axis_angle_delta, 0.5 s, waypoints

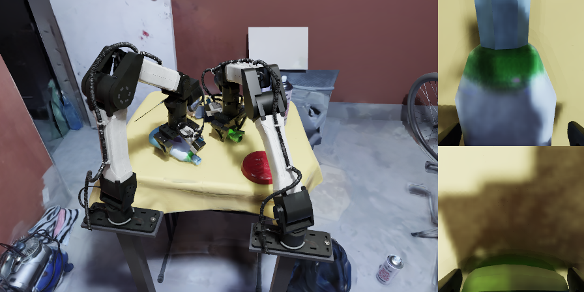R 411 -20 14, -4 -3 -100, 86 -50 -2, 94. L 285 145 37, 3 10 -99, -85 53 3, 94. Camera -476 -117 721, 75 12 -66, 16 -99 0

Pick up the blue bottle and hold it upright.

right position: 0.0 0.1 0.1; rotation: 0.46 -0.89 0.00 1.7
left position: 0.5 0.1 -1.3; rotation: -0.44 -0.88 -0.18 1.3
